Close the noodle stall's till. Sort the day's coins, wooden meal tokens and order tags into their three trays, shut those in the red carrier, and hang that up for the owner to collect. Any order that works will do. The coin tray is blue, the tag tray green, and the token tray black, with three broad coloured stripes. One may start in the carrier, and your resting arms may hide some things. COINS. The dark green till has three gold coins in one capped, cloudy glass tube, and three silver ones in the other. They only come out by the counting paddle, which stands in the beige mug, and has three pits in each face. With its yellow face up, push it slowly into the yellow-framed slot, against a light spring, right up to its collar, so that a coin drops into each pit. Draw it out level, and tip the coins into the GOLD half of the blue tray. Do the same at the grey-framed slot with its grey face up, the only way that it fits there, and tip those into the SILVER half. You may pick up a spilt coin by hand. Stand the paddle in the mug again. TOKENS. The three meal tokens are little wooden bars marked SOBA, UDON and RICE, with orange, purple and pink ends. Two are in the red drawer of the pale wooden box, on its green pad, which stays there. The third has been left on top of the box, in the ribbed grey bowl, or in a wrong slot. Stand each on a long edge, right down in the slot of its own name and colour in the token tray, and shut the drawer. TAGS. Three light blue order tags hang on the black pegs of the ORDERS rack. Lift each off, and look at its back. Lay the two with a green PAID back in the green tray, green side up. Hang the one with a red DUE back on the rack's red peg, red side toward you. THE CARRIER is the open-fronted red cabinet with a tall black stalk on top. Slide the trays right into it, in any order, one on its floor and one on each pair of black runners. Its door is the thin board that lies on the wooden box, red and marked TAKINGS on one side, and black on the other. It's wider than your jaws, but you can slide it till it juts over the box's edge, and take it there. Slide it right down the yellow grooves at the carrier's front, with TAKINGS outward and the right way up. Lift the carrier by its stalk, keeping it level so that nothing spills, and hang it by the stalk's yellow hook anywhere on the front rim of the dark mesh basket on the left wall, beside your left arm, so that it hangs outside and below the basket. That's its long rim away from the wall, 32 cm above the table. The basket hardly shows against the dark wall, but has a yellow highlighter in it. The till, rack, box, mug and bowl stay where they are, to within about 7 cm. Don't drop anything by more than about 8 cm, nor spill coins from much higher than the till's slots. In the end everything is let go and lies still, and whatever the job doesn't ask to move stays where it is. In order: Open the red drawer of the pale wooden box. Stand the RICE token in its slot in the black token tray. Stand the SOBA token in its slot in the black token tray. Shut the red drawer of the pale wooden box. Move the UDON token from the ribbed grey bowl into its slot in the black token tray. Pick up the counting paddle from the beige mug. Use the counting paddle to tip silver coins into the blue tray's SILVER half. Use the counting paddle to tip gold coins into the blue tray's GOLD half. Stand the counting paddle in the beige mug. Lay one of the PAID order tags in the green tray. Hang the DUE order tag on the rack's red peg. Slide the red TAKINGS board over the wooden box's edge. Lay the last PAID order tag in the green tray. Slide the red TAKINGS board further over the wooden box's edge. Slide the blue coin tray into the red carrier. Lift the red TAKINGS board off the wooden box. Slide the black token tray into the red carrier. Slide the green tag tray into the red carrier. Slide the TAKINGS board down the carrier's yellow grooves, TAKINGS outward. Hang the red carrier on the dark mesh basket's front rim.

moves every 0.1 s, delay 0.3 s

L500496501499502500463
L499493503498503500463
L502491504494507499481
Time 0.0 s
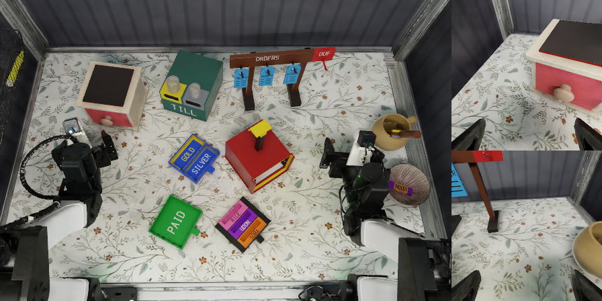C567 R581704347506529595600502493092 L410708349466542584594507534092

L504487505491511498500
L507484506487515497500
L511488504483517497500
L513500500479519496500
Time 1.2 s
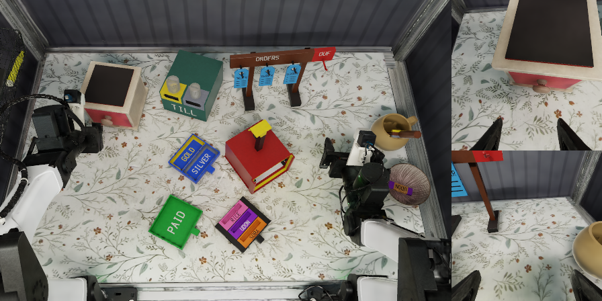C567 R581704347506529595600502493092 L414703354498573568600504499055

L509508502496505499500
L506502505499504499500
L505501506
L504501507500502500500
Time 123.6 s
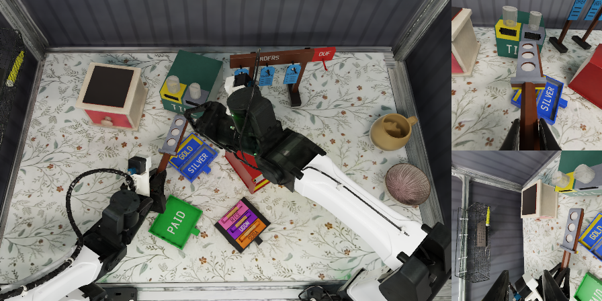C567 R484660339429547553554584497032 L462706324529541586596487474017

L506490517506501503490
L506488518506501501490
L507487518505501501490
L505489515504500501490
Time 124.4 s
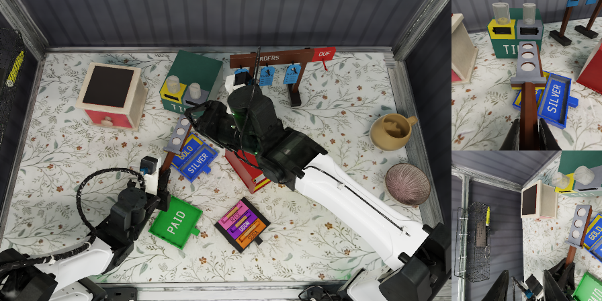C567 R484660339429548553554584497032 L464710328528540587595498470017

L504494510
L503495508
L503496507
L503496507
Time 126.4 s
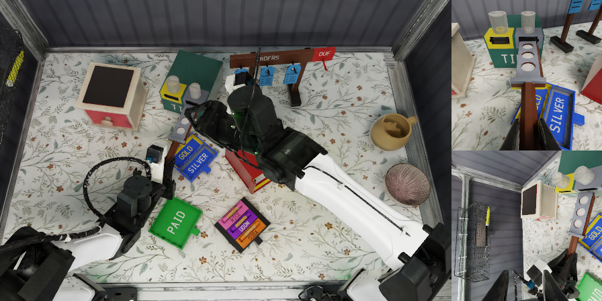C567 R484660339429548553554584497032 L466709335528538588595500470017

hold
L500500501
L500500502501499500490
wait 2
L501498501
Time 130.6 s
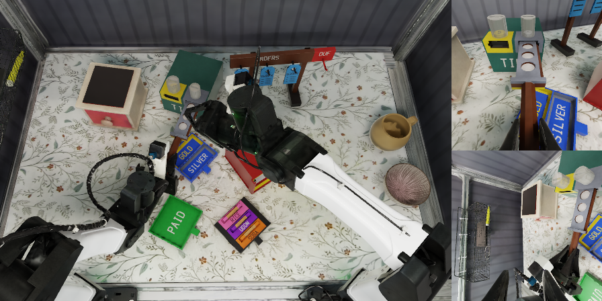C567 R484660339429547553554584497032 L467709338528537589596500470018

L501498503
L501498503
L501498503
L501499502
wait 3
L501500503
L501500506500502500490
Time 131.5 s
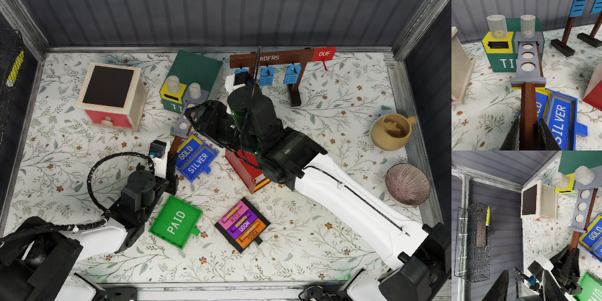C567 R484660339429547553554584497032 L468709338528537589596500470018

L502501508
L502502509499501500490
L503502510
L503502510
L503502510
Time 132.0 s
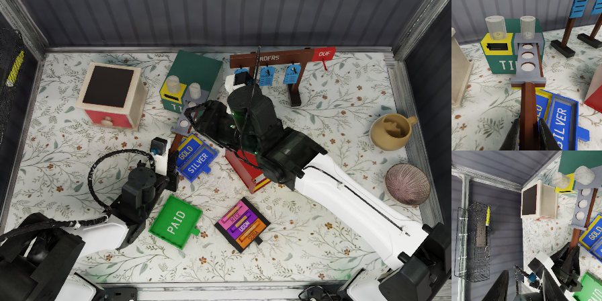C567 R484660339429547553554584497032 L468709340528537589595500470018

L503502510
L502502510
L502503510
L502503510
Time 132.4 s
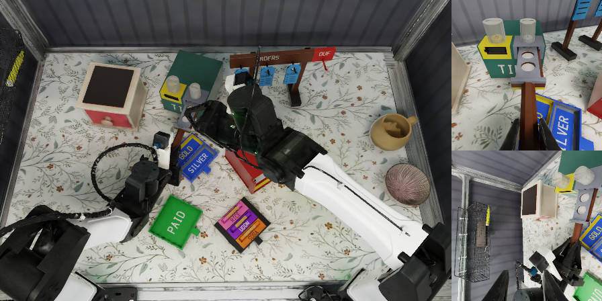C567 R484660339429547553554584497032 L469709343528537589595500470018

L502503510
L502503510
L502503510
L502503510
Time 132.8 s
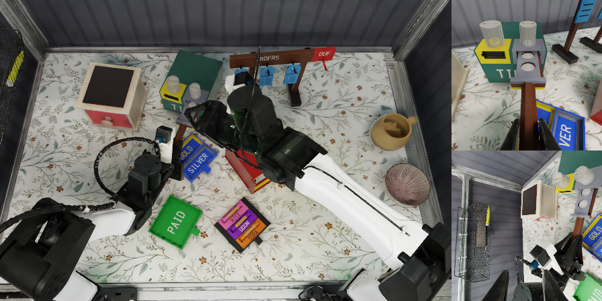C567 R484660339429547553554584497032 L471709348528537589595499470018

L502503510
L502503510
L502503510
L502504510
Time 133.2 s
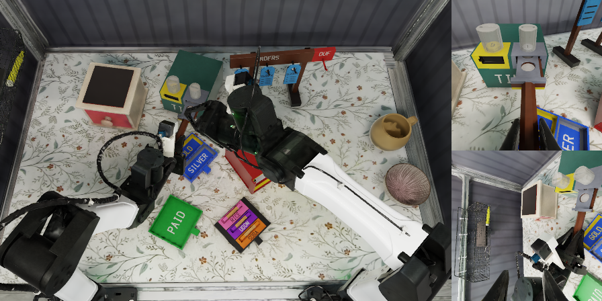C567 R484660339429547553554584497032 L472709351528537589595499470018

L502504510
L502504510
L502504510
L502504510
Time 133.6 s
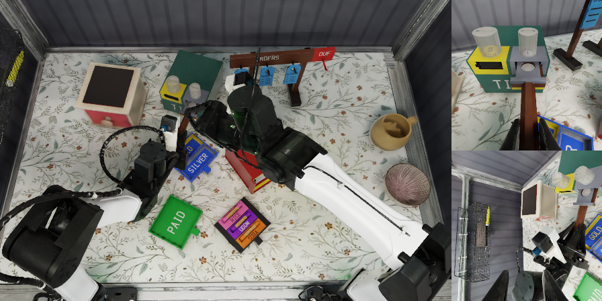C567 R484660339429547553554584497032 L473709355528537589595499470018

L502504510
L502504510
L502504510
L501504510
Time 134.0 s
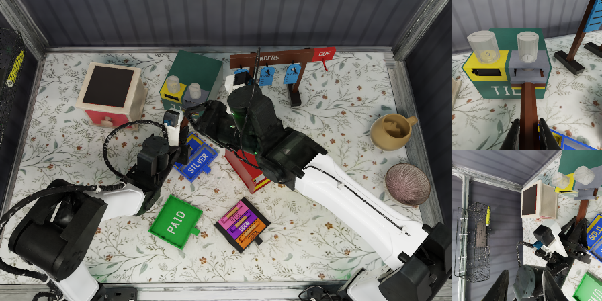C567 R484660339429547553554584497032 L474709358528537589595499470018

L501503509
L500503505
L499504502
L500502502
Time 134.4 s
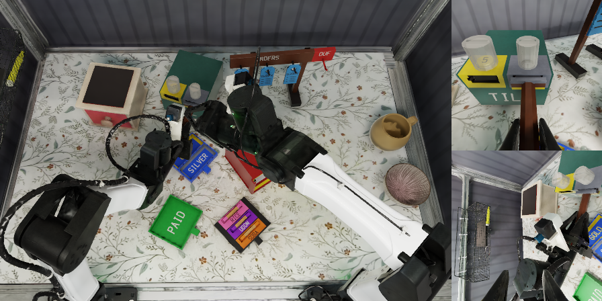C567 R484660339429547553554584497032 L475709361528537589595500470018

L501501502500500500490
L500498494
L498495486502500499490
L495496478501499498490
L491496471
L490497469
L490497470
L490497470
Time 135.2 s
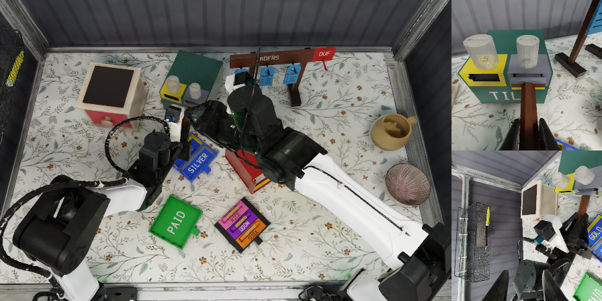C567 R484660339429547553554584497032 L475709359528537589595500470018

L490497470
L490497470
L490497471
L490498471
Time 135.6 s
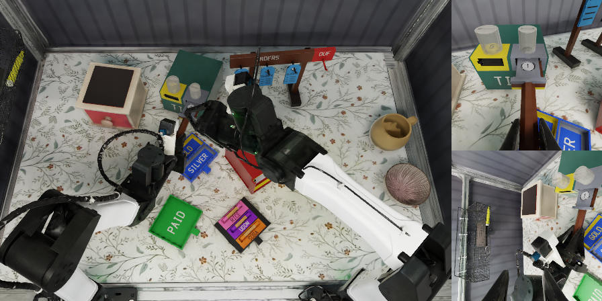C567 R484660339429547553554584497032 L472709351528537588595500469018

L489498471
L490500471500498499490
L491501474499499499490
L491502478
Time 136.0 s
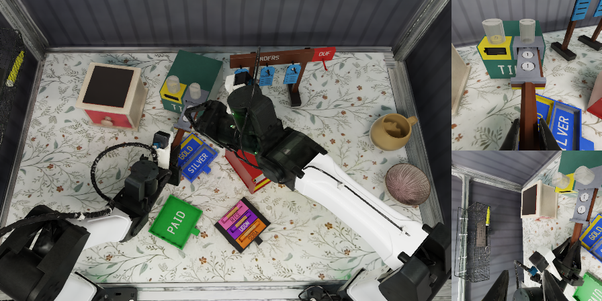C567 R484660339429547553554584497032 L469709343528537588595500469018

L493503484
L494503485
L495504484
L494504483
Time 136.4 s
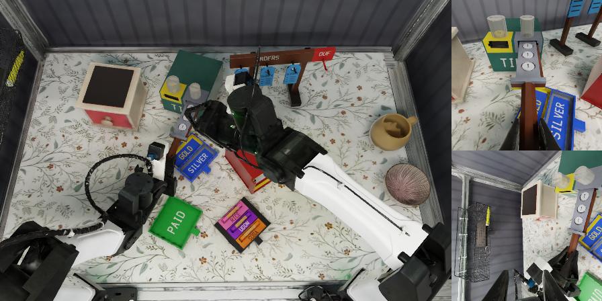C567 R484660339429547553554584497032 L467709336528537588595500469018

L494504485
L494503491
L495503496499499501490
L495503498
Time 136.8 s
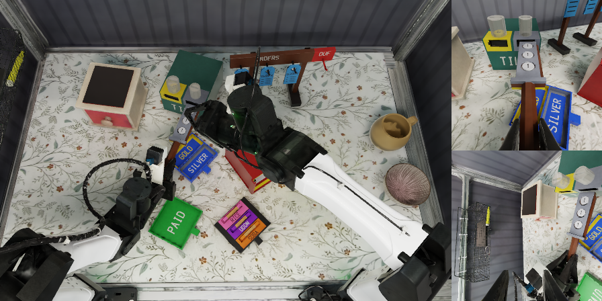C567 R484660339429547553554584497032 L467708334529536588595500469018

L495503498
L497503497
L497503497
L497503497
L497503497
L497502498
L498502498
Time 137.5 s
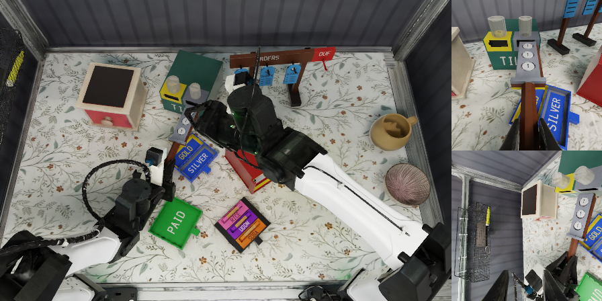C567 R484660339429547553554584497032 L467708333529536588595500469018

L498502498
L497503498
L498503498
L498503498
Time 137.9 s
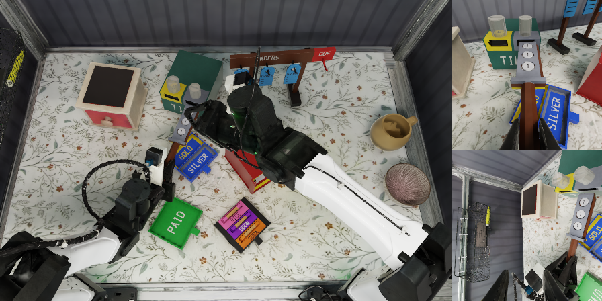C567 R484660339429547553554584497032 L466708333529537588595500469018

L499502499
hold
hold
hold
L499500499501500503490
